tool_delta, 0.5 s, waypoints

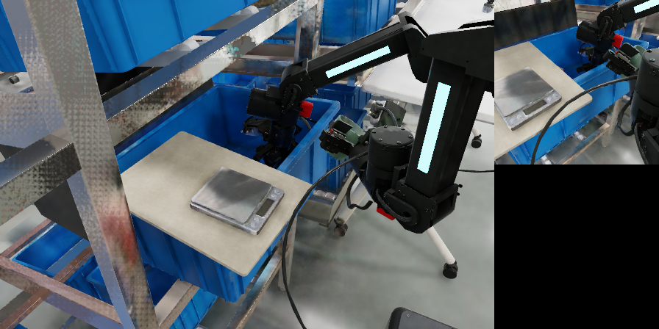R 68 622 775, -14 98 11, -67 -1 -74, 26. L 195 428 635, -11 12 99, -87 -49 -4, 69. Camera 610, 0 62 78, 100 0 0

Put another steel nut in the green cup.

R490502464500497500494 L500500500500500500493
